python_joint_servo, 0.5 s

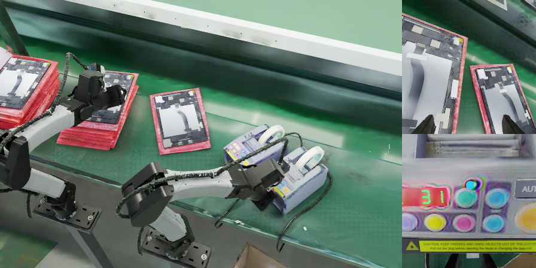R joints -49 72 44 -32 -9 -13, 217 -403 103, 44 -28 -85, -56 -83 -1, 23. L joints -6 70 46 -13 -5 -31, 371 165 185, 81 0 -59, 28 -89 37, 65. Camera -379 -421 1203, 55 21 -81, 33 -94 -1
right.servo_j([-0.857, 1.248, 0.761, -0.551, -0.150, -0.221])
right.gripper.move(0.023)
left.servo_j([-0.106, 1.221, 0.811, -0.224, -0.093, -0.545])
left.gripper.move(0.065)

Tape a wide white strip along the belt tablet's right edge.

right.servo_j([-0.857, 1.255, 0.762, -0.550, -0.141, -0.221])
right.gripper.move(0.018)
left.gripper.move(0.066)
